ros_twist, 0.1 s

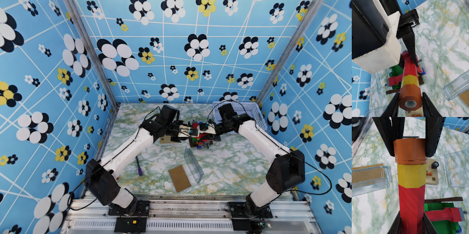R 310 -66 210, 4 75 -67, 97 12 20, 26. L 290 5 264, 23 -74 -63, -86 14 -48, 28. Camera -124 65 896, 64 1 -77, 1 -100 0

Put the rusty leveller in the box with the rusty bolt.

right_twist: {linear: {x: 0.001, y: -0.006, z: 0.001}, angular: {x: 0.01, y: 0.02, z: -0.02}}
right_gripper: {position: 0.000}
left_twist: {linear: {x: 0.000, y: 0.000, z: 0.000}, angular: {x: -0.40, y: 1.25, z: 1.06}}
left_gripper: {position: 0.000}
